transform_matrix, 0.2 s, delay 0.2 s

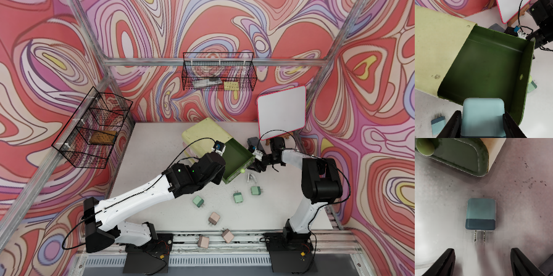R 379 -193 50, 27 63 -73, 91 -41 -2, 57. L 231 10 280, 68 -39 -62, -50 -86 -1, 41. Camera -129 53 883, 64 0 -77, -1 -100 0
right matrix: 0.310 0.911 0.273 0.379 0.658 -0.413 0.630 -0.193 0.687 -0.016 -0.727 0.050; gripper: 0.057
left matrix: 0.535 -0.504 0.678 0.231 -0.317 -0.864 -0.392 0.010 0.783 -0.005 -0.622 0.280; gripper: 0.041

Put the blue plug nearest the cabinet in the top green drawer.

right matrix: 0.311 0.911 0.272 0.384 0.658 -0.412 0.630 -0.194 0.686 -0.017 -0.727 0.051; gripper: 0.058
left matrix: 0.619 -0.230 0.751 0.279 -0.147 -0.973 -0.176 -0.023 0.771 -0.002 -0.636 0.294; gripper: 0.029
